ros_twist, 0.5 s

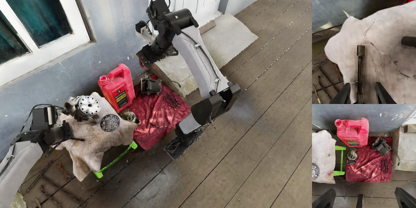R 279 -337 528, 50 3 -87, 3 -100 -1, 92. L 355 98 322, 46 -16 -87, -33 -94 0, 41. Camera -120 -17 1014, 39 -34 -85, -66 -75 -1

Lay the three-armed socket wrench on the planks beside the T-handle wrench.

right_twist: {linear: {x: 0.000, y: 0.000, z: 0.000}, angular: {x: 0.00, y: 0.00, z: 0.00}}
right_gripper: {position: 0.092}
left_twist: {linear: {x: 0.001, y: 0.000, z: 0.001}, angular: {x: 0.01, y: 0.00, z: 0.00}}
left_gripper: {position: 0.000}
